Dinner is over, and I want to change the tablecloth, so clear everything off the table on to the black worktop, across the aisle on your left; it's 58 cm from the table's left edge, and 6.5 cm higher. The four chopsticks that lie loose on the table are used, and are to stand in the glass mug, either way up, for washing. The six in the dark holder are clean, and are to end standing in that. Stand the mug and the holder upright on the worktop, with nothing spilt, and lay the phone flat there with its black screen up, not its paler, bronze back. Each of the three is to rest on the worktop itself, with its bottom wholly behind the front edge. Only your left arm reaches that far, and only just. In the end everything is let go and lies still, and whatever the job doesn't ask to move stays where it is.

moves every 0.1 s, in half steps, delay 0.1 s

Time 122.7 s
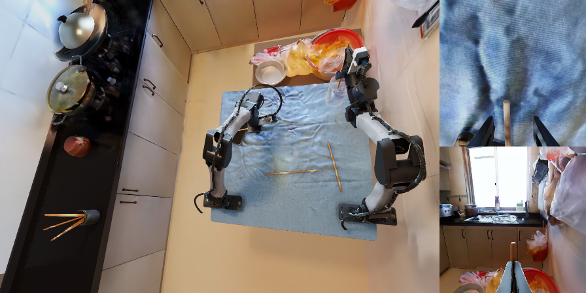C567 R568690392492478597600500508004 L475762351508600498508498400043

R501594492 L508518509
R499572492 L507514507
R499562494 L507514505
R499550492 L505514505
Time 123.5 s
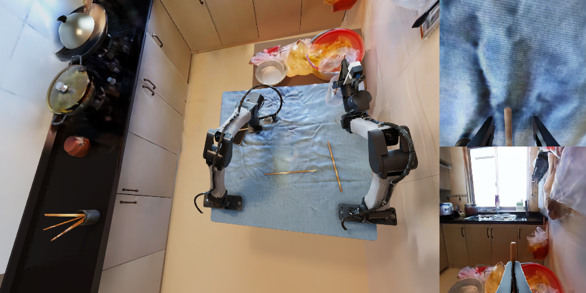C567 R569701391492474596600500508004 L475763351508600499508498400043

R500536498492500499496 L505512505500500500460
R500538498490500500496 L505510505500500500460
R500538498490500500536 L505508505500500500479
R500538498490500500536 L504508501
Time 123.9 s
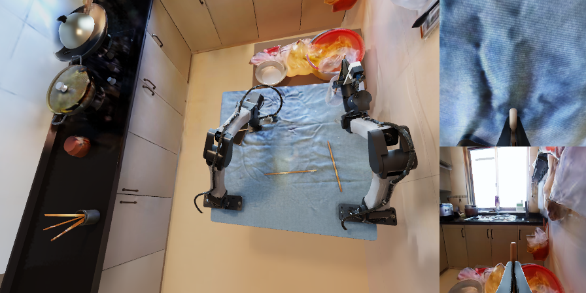C567 R569701391492473596600500508015 L475763351508600499507499400005

R498536498490500500524 L504508501
R500536498490500500500 L504508501
R501528492492500499500 L504506501
R499520484492500499500 L504506501
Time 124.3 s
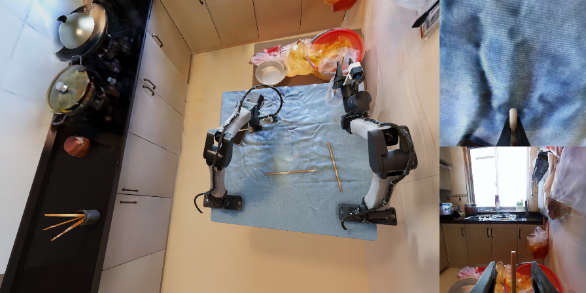C567 R569702391492475596600500508039 L475764351508600499507499400005

R502508463494500499500 L502494502
R503486445 L502482502
R505466422496500501500 L511452504502500498497
R507448410496500501500 L517424507505500493496
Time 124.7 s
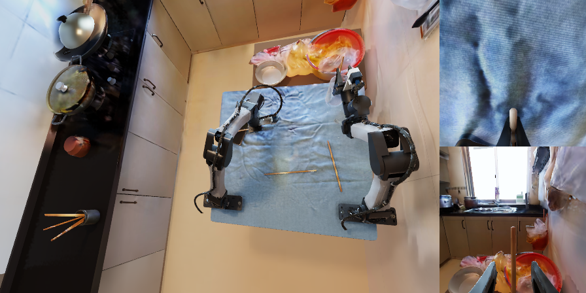C567 R569707385492481598600500508039 L475763351508600498507498400005

R505456432 L515430507505498493496
R504488440487500498500 L523418506508496486497
R503526445477500498500 L532402507511494480497
R504548440469498497500 L539392512514492475497
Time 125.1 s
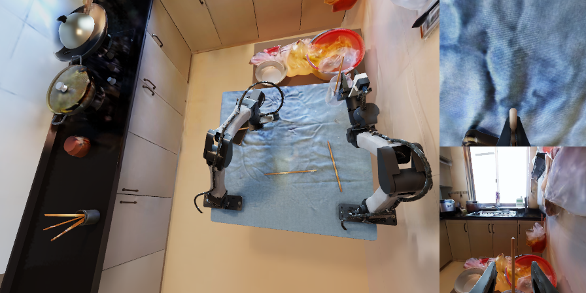C567 R570701374492483598600500508039 L478757351511599497508497400005

R501546437467498498500 L554380519519492468497
R499544435467498496500 L560382518520490464497
R499548437465500496500 L560392516520490462497
R493560438463500496500 L564392517520488460497
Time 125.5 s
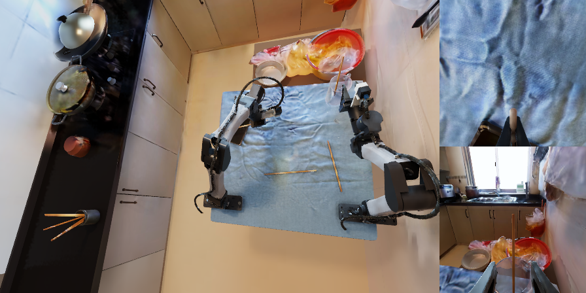C567 R571706364492496600600499508039 L485745352524597503511500401005

R492568441459500495500 L567388525523488457497
R488574441459500495500 L568390527524488459497
R484574442457500495500 L570382531527488457497
R482576442457500495500 L572376532527488455497
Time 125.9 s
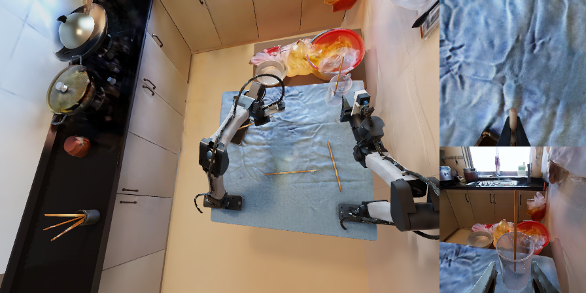C567 R569713356490513599600499510039 L493737353538592509517503402005

R486576444457502495500 L571374533529488455497
R486580444455502496500 L573370534529488455497
R484582444454504494500 L573366534529488455497
R485580446456504493500 L571368535529488455497
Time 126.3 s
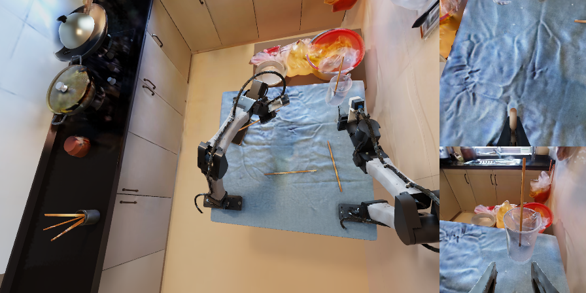C567 R566721350490530595599500511039 L502727355551584517523506403005

R485578446454504494500 L571364535530488452497
R487574445454504494500 L571358533532488452497
R487566447456504493500 L568358531530488452497
R486554452458504493500 L568354529530488452497
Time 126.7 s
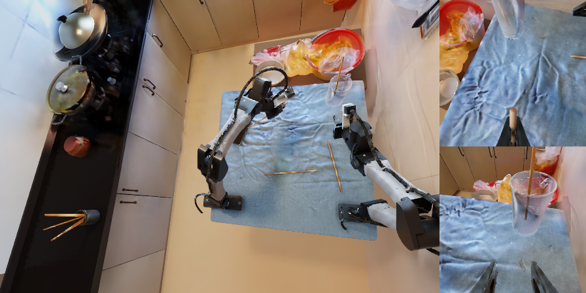C567 R563733342490551586599500511039 L512717358563574526529508405005

R484544454460504493500 L568352531532486450497
R487538458462504494500 L564350532532488450497
R488542453460504493500 L564342530534486448497
R496534462468504493500 L543360525529490458497
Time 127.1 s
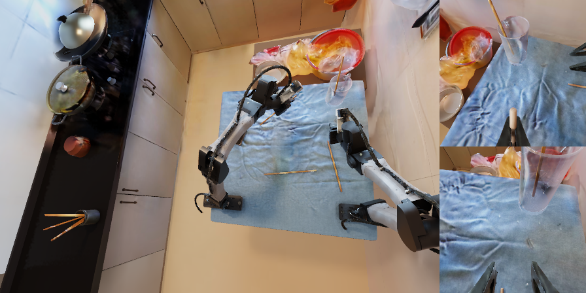C567 R560738337491564576599501511039 L521709361572561533536508407005

R493538461466502492500 L545354525531488456497
R493538461466502492500 L541356524531488458497
R492538453460502491500 L549344526534486452497
R496528462468502491500 L536360522532488460497
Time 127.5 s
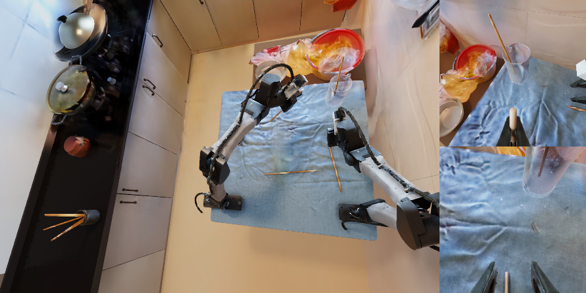C567 R558742333492575566599501511039 L528701362578550538540508409005

R498528456466502492500 L539352526533486458497
R498526456466502492500 L533360527531484458497
R497530448462500492500 L541352527532482452497
R498532441458500493500 L549354526534482450497
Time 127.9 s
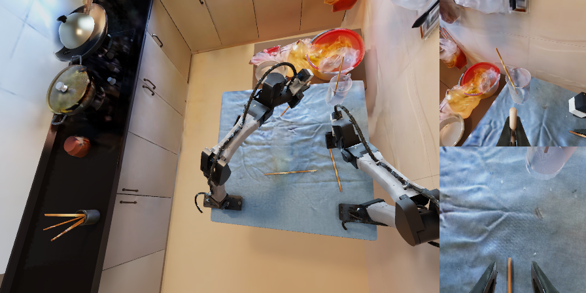C567 R557745330494583555600501510039 L534691363582536545545509411005

R498532443462498492500 L545366527530484452497
R499536447466498494500 L545366529530482450497
R500538451471498495500 L544368531530480448497
R499532460477498496500 L533380529526480453497
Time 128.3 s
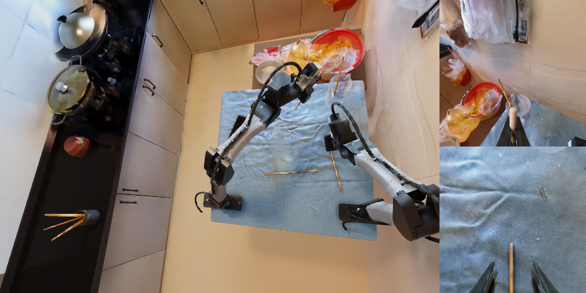C567 R557749324496590543600500509039 L543680365585517550550509414005

R499528468483498497500 L534372523528480449497
R498526474487498496500 L534366521529480444497
R498522478489498496500 L521376519526482451497
R500520478489496496500 L521378515528482449497
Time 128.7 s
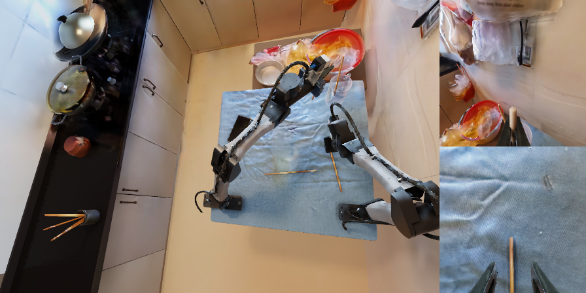C567 R557751323496592539600501509039 L552670367583499555555506417005

R501516480491496495500 L518380513527480445497
R501514480493496497500 L523392518525480445497
R501514480493496497500 L523414518522482452497
R501514480493496495500 L514448522518486462497
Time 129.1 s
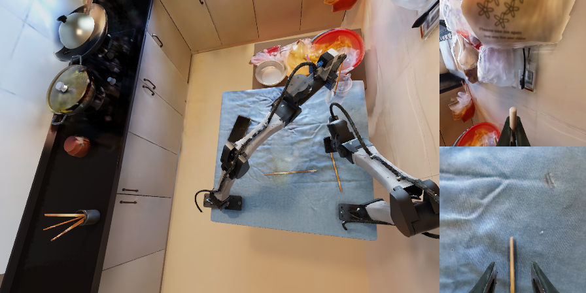C567 R557752323496592539600501509039 L560663369579480558560503420005

R501514480491496495500 L502464524513488471497
R501514480491498495500 L495472521510490476497
R501514480493498495500 L488462514510490478497
R501512480493498495500 L488458510511492480497
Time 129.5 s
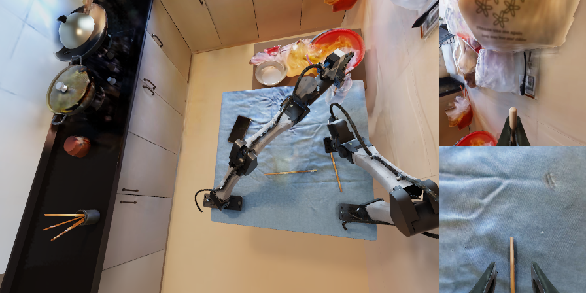C567 R557752323496592539600501509039 L564667372577476560562501421005

R501512480493496495500 L485456509511492482497
R503512479493498495500 L488458510511492482497
R503512479493498495500 L488464510511492482497
R503512479493498495500 L490468510509492484497
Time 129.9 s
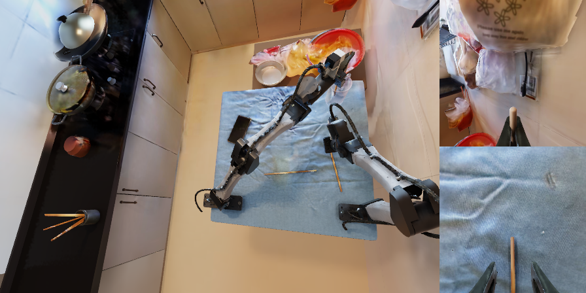C567 R557752323496592539600501509039 L565667373576474560562501422005

R503512479493498495500 L488470510509492484497
R503512479493498495500 L487464508509494484497
R505512481493498495500 L485458507509494484497
R506508485493498497500 L482454503509494484497
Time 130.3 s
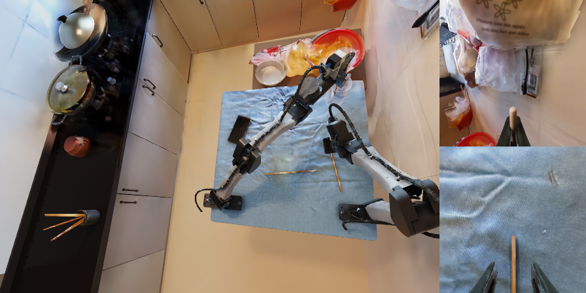C567 R557753322496592538599501510039 L566670374576475560562501422005

R507504491 L482452501509494484497
R505502493 L482454501509494484497
R503502493 L482452501509494484497
R503502495 L482454501509494484497
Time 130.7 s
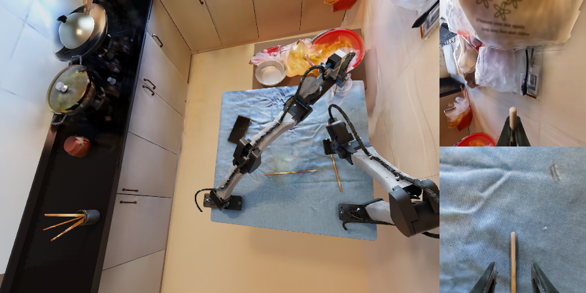C567 R557753321496593537599500510039 L566670374576474560562501422005

R503502495 L482454501509494484497
R503502495 L482454503509494484497
R503502495 L482454503509494484497
R503502495 L482454503509494484497
R503502495 L482456501507494485497
R504500497 L482456501507494485497
L484460501508494486497
L486464500506494489497
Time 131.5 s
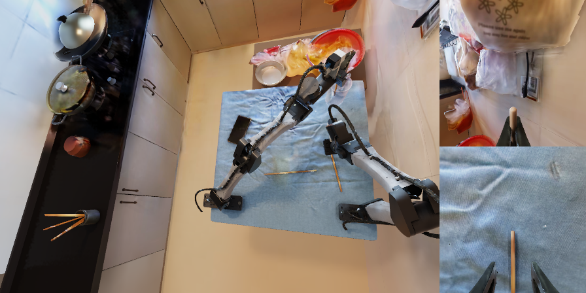C567 R557753320496593536599500510039 L566668374575472560563501422005

L486466502506496489497
L486466502506496489497
L486468502507496491497
L488474502507496491497
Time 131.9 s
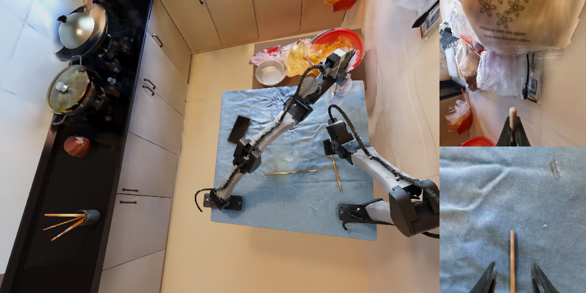C567 R557753320496593536599500511039 L566667374575471560563500422005

L488474502505496491497
L488474502505496491497
L488474502505496491497
L488474502505496491497
L488476502505496491497
L490476502505496491497
L492482501505496493497
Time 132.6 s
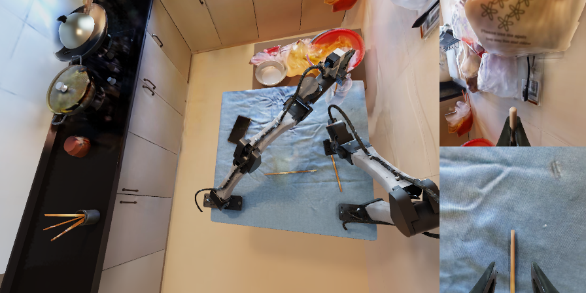C567 R557753320496593535599500511039 L565666374574469560563500423005

L494486501503498495497
L494492501
L496494501
L496494501
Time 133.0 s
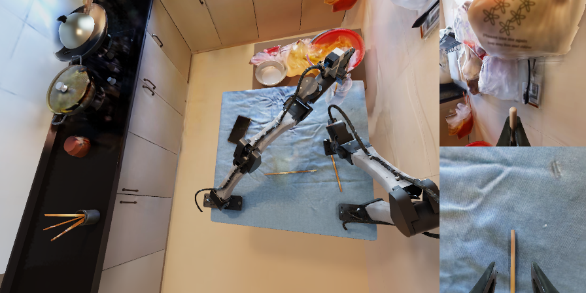C567 R557753320496593535599500511039 L565665374573468560564500423005

L496494501
L496494501
L496504503
L496514503
L498546502
L501580506
R498502502 L501594506
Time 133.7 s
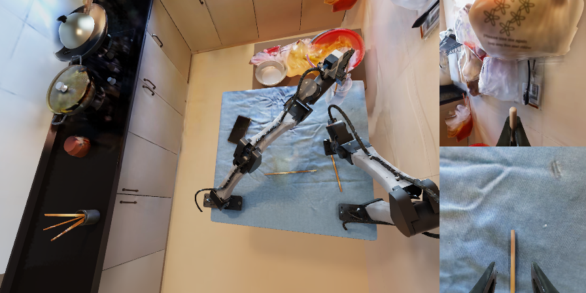C567 R557753320496593535599500511039 L565671374573468560564500423005

R499506504 L496582503
R499508504 L494570501505498495497
R499514508 L496580501503498495497
R500522510 L498592502
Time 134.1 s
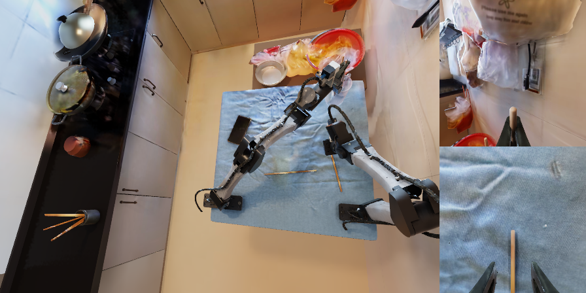C567 R557753320496593536599500511039 L565683374573468560564500423005

R500528510 L498588502
R501536508 L498590502
R501540506 L498588502
R501544504 L496574501
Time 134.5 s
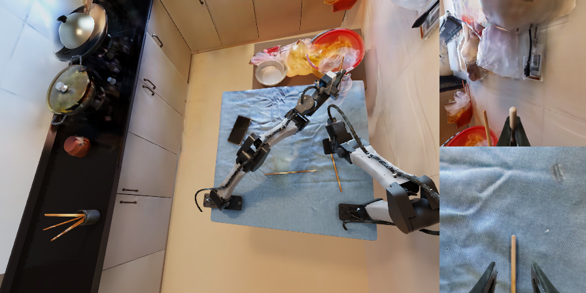C567 R557756322496593536599500511039 L565697375573468561564500423005

R501546504 L496562501
R500544502 L496540499
R500544502 L496520499
R501534504 L496512499
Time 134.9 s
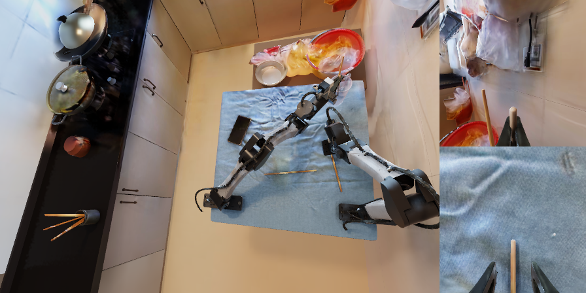C567 R557762322496593536599500511039 L565704375572467560564500423005

R501528504 L496514501
R501520504 L498518500
R502516500 L498520500
R504516497 L498518502498500502537
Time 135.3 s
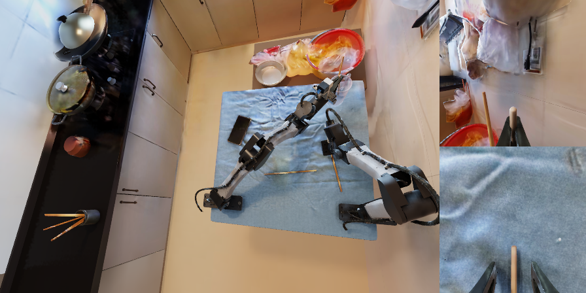C567 R556763323496593537599500511039 L565703374572465560564500423005

R503516495 L498516502498500502537
R503516495 L500514502498500502525
R503516495 L500516502
R503516495498500498461 L496514499
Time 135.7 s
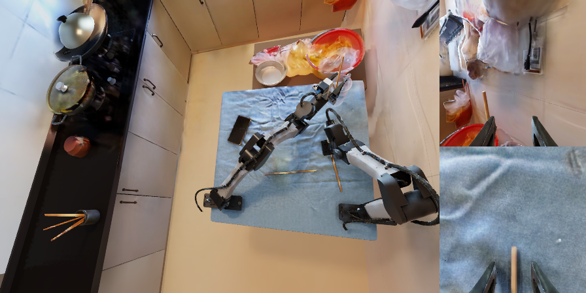C567 R556763323496593537599500511039 L565703374572465560564500423040

R503516495498500498461 L491510495
R503514495498500498483 L479502485
R503514493 L467482475
R503512493 L449450464500498500500
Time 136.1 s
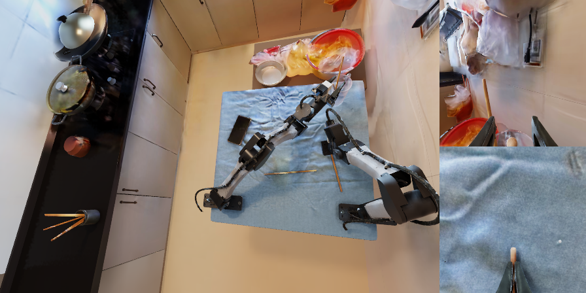C567 R556763323495593537599500511005 L564713373574472562564500423040

R503512493 L434404457505498493500
R503512493 L416388462505496491540
R505510493 L406398469503494493540
R503502493 L398438483496490499536
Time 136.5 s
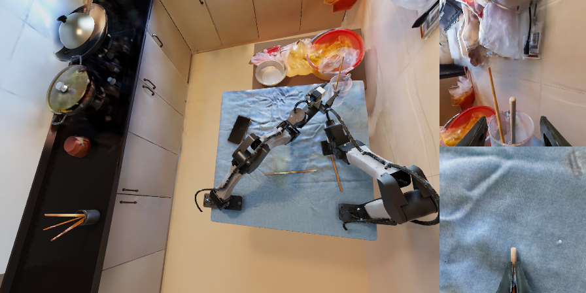C567 R556763323495593537599500511004 L554707367574476563565499424079

R503494493 L396472496489488506515
R503490493 L413484499489490506508
R505470495 L416490496487490508500
R505448495500500498496 L417494492485490509500
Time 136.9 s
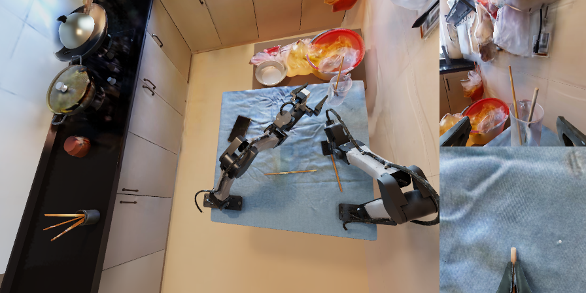C567 R556763323496593537599500511004 L540708366571483568569498428092

R502430502 L413502489484490511500
R502408512512500500496 L409504489482490511500
R501398520516500501496 L409508489482490511500
R505394519520500501496 L408514485482490513500
